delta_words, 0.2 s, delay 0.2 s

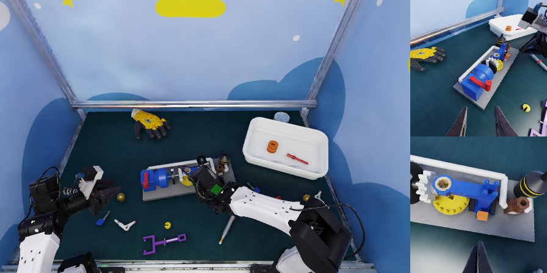R 9 783 414, -14 76 64, 94 -10 32, 0. L -296 685 355, 65 38 66, 71 1 -71, 32. Camera 883, 0 77 64, 100 0 0

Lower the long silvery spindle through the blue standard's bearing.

R right 21 down 8 near 33 tipnear 5 ccw 18 tipright 17 L right 0 open 1
